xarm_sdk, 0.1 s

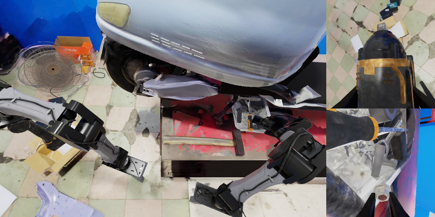R 467 -411 46, 78 12 -62, 63 -4 78, 22. L -20 631 261, -2 53 -85, 79 -51 -34, 65. Camera -83 -2 812, 48 17 -86, 34 -94 0
right.set_servo_cartesian([467.3, -410.8, 46.0, 128.5, -6.2, 93.8])
right.set_gripper_position(206)
left.set_servo_cartesian([-20.3, 630.7, 260.5, -158.3, -24.2, 47.9])
left.set_gripper_position(600)

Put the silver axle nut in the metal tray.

right.set_servo_cartesian([466.5, -411.0, 45.3, 128.7, -6.3, 93.8])
right.set_gripper_position(0)
left.set_servo_cartesian([-20.4, 637.6, 265.3, -156.6, -25.4, 47.2])
left.set_gripper_position(223)
